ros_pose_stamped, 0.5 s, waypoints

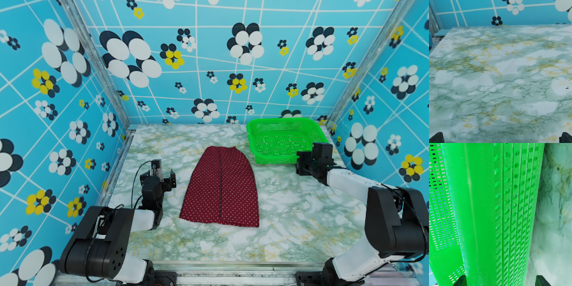R 458 -306 82, 74 5 -67, -67 -1 -74, 53. L 387 312 86, 93 13 -34, 11 -99 -8, 92. Camera -46 66 797, 64 1 -76, 0 -100 -1
right_pose: {position: {x: 0.4577, y: -0.3062, z: 0.0818}, orientation: {x: -0.658, y: 0.634, z: -0.272, w: 0.302}}
right_gripper: {position: 0.0531}
left_pose: {position: {x: 0.3872, y: 0.3119, z: 0.0864}, orientation: {x: -0.819, y: -0.023, z: -0.570, w: 0.064}}
left_gripper: {position: 0.0918}

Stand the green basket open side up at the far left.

right_pose: {position: {x: 0.4717, y: -0.3061, z: 0.0871}, orientation: {x: -0.646, y: 0.633, z: -0.294, w: 0.309}}
right_gripper: {position: 0.0000}
